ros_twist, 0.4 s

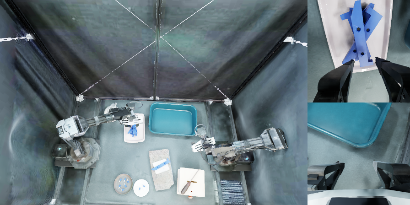R 78 -286 100, 47 19 -86, 37 -93 0, 61. L 175 141 93, -1 -9 -100, 5 -99 9, 35. Camera -219 19 1258, 45 -1 -89, 2 -100 2

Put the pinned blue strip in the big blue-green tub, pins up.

right_twist: {linear: {x: 0.000, y: 0.000, z: 0.000}, angular: {x: 0.00, y: 0.00, z: 0.00}}
right_gripper: {position: 0.061}
left_twist: {linear: {x: 0.028, y: 0.006, z: -0.001}, angular: {x: 0.19, y: 0.04, z: 0.19}}
left_gripper: {position: 0.034}
